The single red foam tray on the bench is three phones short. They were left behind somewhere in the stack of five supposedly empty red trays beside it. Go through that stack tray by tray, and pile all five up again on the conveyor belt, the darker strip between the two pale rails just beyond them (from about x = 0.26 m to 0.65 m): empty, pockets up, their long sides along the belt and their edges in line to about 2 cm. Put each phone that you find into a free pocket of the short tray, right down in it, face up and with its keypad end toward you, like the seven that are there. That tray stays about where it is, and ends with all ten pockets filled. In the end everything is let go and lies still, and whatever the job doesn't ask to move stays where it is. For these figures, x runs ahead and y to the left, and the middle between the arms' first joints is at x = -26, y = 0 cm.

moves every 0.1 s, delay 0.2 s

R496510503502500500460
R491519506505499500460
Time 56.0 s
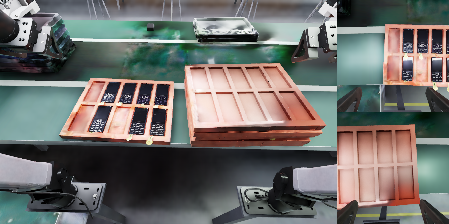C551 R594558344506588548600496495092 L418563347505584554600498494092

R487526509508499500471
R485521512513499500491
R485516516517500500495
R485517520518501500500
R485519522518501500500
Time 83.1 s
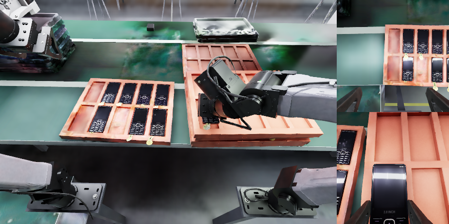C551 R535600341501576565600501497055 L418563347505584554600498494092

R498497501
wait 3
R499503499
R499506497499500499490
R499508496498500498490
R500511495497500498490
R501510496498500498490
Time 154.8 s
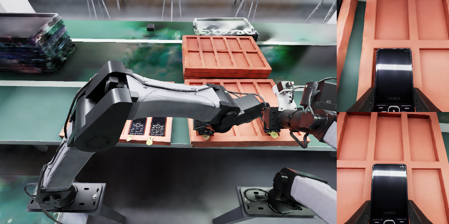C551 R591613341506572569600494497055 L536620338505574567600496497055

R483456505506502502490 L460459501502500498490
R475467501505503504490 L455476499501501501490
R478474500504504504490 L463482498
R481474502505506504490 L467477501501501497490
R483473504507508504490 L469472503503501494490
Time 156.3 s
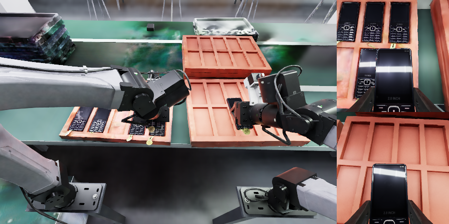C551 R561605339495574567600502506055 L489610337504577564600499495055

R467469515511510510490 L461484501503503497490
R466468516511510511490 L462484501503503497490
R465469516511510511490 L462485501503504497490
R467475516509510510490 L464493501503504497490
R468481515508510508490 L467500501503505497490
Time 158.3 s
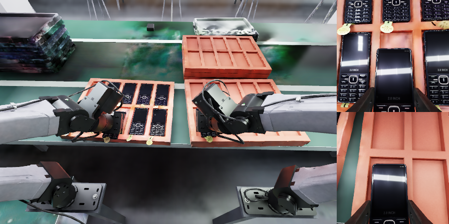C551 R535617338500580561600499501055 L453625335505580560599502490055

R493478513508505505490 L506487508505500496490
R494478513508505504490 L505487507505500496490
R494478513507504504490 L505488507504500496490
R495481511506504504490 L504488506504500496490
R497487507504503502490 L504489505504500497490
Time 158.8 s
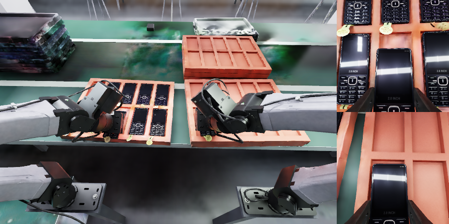C551 R534616339500578562600500500055 L454625335505579561599501490055

R500494503503502501490 L504490505504500497490
R500497501 L503492504502500498490
L503495503
L502496502
L502496502
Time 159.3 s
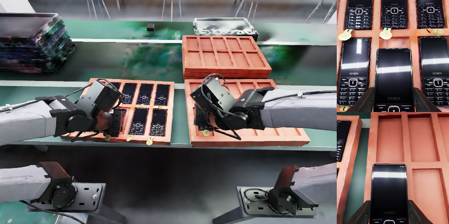C551 R534612342500575566600502497055 L454623336507577563599499490055

L501497501
hold
hold
hold
hold
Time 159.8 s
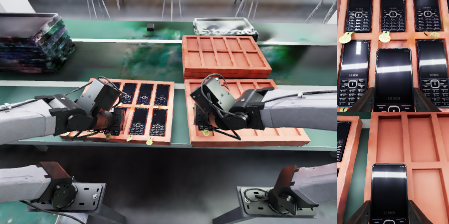C551 R533612342500575566600502497055 L455622337508577564599498490055

R500502499499499500490 L499506502
R500504499498499499490 L499511504
R500504499 L499511504
R499505498 L500512507
R499506498497499499490 L500513507
R499507498497499498490 L499513508
R499507498497499498490 L500511506
R499508498497499498490 L501508506501501500490
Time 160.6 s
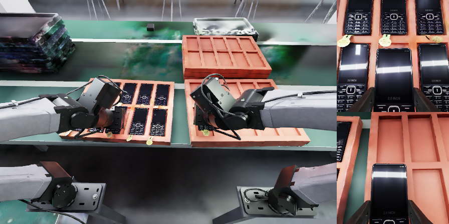C551 R533612342500575566600503497055 L455623340508577564600498491055

R499509498496499498490 L501507508
R499510498496499498490 L501507510502501500490
R499511498496499498490 L502507512
R499510498496499498490 L502504513504500500490
R499509498496499498490 L503500514506500499490
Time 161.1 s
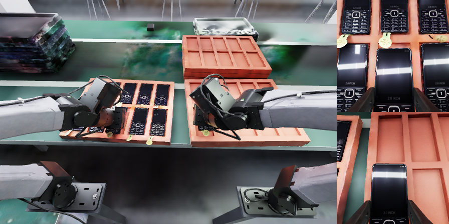C551 R533612342501575566600502497055 L454625340508578562599498490055

R499508498496499498490 L503497514507499499490
R499508498496499498490 L503496514507499499490
R499507498497499498490 L503496514507499499490
R499507498497499499490 L503496514507499499490
R500504497 L503495514507499498490
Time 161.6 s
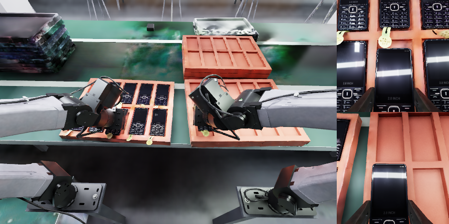C551 R533613342501576565600501497055 L454627340507580560599499489055

R500503498 L503494514508499498490
R501502498 L503492514508499498490
R501502499 L504492513508499497490
R501501499 L504491513507499498490
R502501499 L502496505503499499490
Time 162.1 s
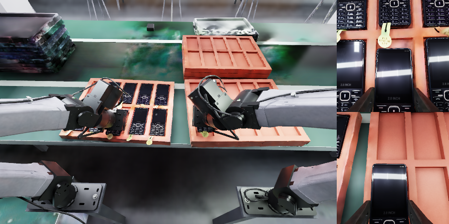C551 R533614341500577564600501498055 L454628341507579561599499489055

L498505492496500501490
L496510487493501502490
L496510486492501503490
L496510487492501503490
R501505500499500498490 L496510487493501502490
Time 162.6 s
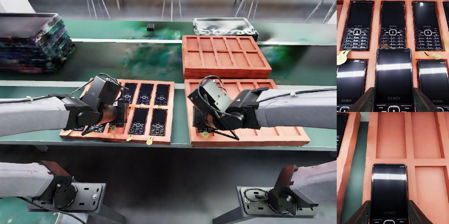C551 R533614341501577563600501498055 L456623347509571570600497491055

R501509499498500497490 L497509489494501502490
R502511499497500496490 L499506491495501501490
R502510499498500496490 L500505493496501500490
R502509499498500497490 L501503495
R501509500498500497490 L502501498
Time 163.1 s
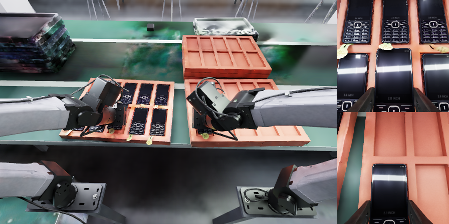C551 R533617341503579562600498498055 L455625344507575566600499491055

R501509500498500497490
R501507500499500497490
R501504500
R501503500
R501503500
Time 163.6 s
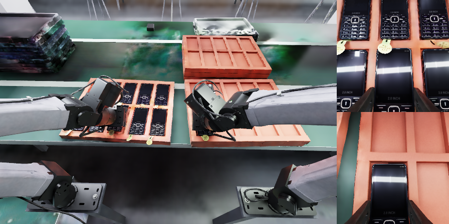C551 R533620341505580560600495498055 L455626343508576565599499490055

R501503500
R501503500
R501503500
R501503500
R501503500
R501503500
R501503500
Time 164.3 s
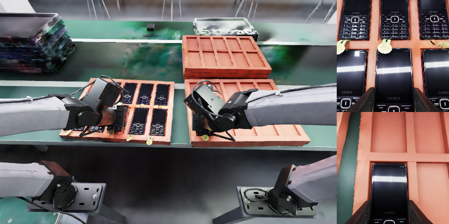C551 R533620341506580560600494498055 L455626343508576565599498490055

R500503500
R500503499
R500503499
R500503499 L501500502500500501490
R501503500 L501502503499500501490
R501503500 L501505503498500502490
R501503500 L501508504497500503490
R500503499 L502509504496500503490
R500503499 L502507504499500501490
R500503499 L502506504501500498490
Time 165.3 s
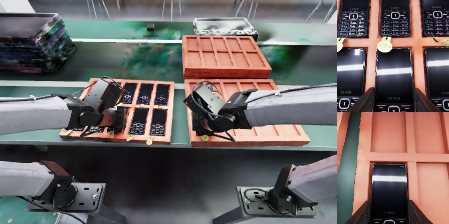C551 R533620341506580560600494498055 L455628343506578563600500490055

R500503499 L502507503502500497490
R500503499 L501508501
R500503499 L499509499
R500503499 L499508499
R500503499 L498507499
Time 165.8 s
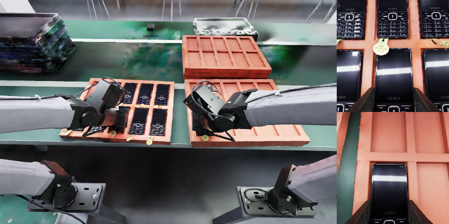C551 R533620341506580560600494498055 L456629344508577564599498490055

R500503499 L498508498
R501503500 L498508498
R501503500 L498507498
R500503499 L498506499
R499503499 L498504499
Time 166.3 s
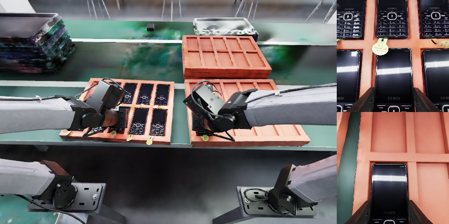C551 R533620341506580560600494498055 L456629344509576564599498489055

R500503499 L498504499
R501503500 L498503499
R500502499 L498503499
R500502499 L498503499
R500503499 L498503499
R500503499 L498503498
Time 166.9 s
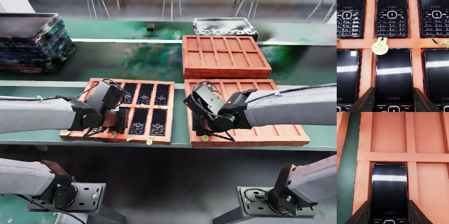C551 R533620341506580560600494498055 L456630344509576564599497490055

R500502499 L498502498
R500502499 L498502498
R500502499 L498502498
R500502499 L498502498
R500502499 L498502498
R500502499499500500514 L499502498499500501514
R500502499499500501511 L499502498499500501513
R500502499499500501510 L498502498499500501512
R497500499 L496501498
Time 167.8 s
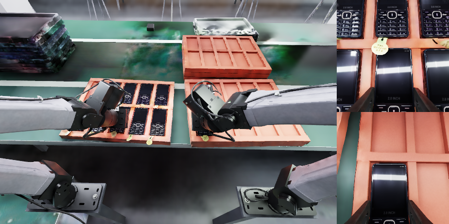C551 R534620341507580560600493497060 L456630344510576564599496489060

R497500499 L495501498500499503500
R497499499 L495501498500499503500
R497499499 L495501498500499503500
R497499499 L495501498
R497479499 L495484498
R498458499 L495468498
R504438501 L498449499
R513426502502500501500 L501438499
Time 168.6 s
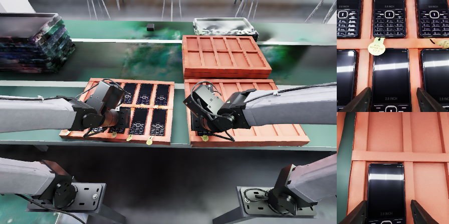C551 R534619341508580559600492497065 L456629344510577564599496489066

R534445502503501497500 L519443501
R552470501502501493500 L530455497
R560488501501501491500 L539469492498501498500
R545498498500499491500 L529480494498500498500
R541503497500498492500 L532485496499498497500
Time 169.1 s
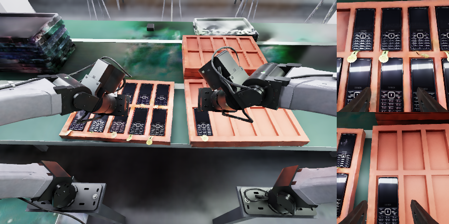C551 R538598344500577564600503496065 L459612345506576565600501490066

R541504499501497493500 L538488497500497496500
R547503502502498494500 L550487498501498495500
R545501506505498496500 L555486499502498494500
R538502507506497497500 L553485499503496494500
R534505507506496497500 L552485499503496494500
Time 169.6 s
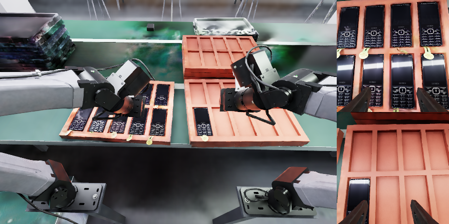C551 R555600345504577563600499495065 L472612342504578563599503490066

R532508507506496497500 L552486498502496494500
R531510508506496497500 L551487497502496495500
R529511508506496498500 L551488497501497495500
R528514509507496498500 L551490495501497496500
R527516510508496498500 L550492495501497496500
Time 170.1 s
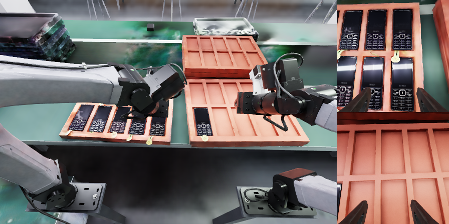C551 R570605347505576565600499494065 L491610342504576565600502493066

R526517510508496498500 L550493494500497496500
R516508509507496498500 L549496493500498497500
R506500509506496497500 L549498493500498497500
R500495507505496497500 L545500492500498498500
R501497504503498497500 L544502491
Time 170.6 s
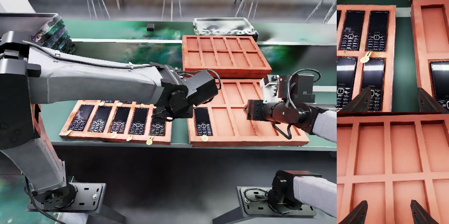C551 R581613348504573568600500494065 L509611341503574567600500495066

R502500501501499498500 L540502491
R503501500 L536502492499498498500
R502502499 L528501492
R501502499 L523500492
R502502499 L520500492
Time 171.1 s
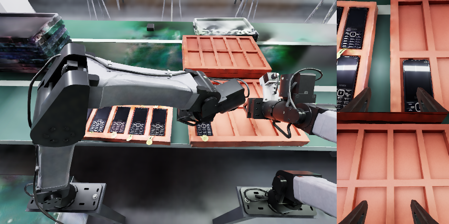C551 R580612350503570571600499497065 L524614341503574567600499497066

R502501499 L520499492
L519500491
L517500491
L517500491
L517499492
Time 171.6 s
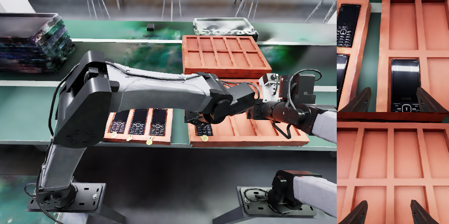C551 R580612350503571571600499497065 L530616340502574568600499498066

L517499492
L514499492
L511498491
L508497491
L508497492
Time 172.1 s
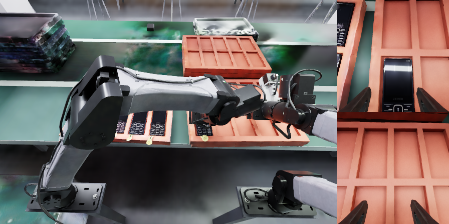C551 R580612350503571571600499497065 L533617340502574568600499498066

L508496492
L509496492
L507498493
L504500495
L500502498
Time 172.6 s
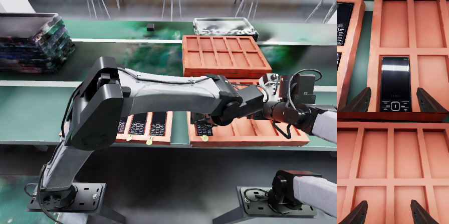C551 R580612350503571571600499497065 L535616339503574568600498498066

L500502499
hold
hold
hold
hold
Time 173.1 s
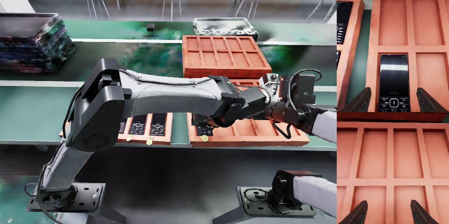C551 R580612350503571571600499497065 L535616338502574567600499498066

hold
L501507500
L501512501
L501516501
L501519501
L500519501
L500519501
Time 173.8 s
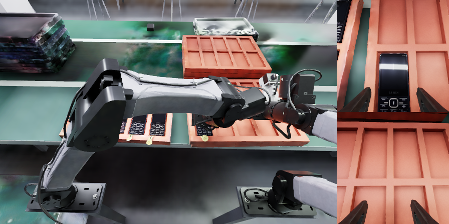C551 R581612350503571571600499497065 L535617338502575567600499497066

L501517501
L501517501
L501516501
L500514501
L500510501
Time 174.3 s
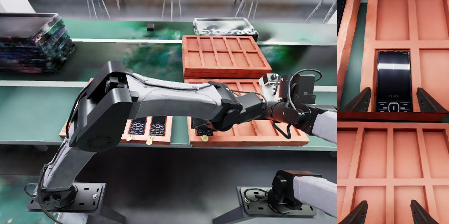C551 R581612350503571571600499497065 L535621338502575566600500497066

L500508501
L500508501
L500508501
L500507501
L500505501
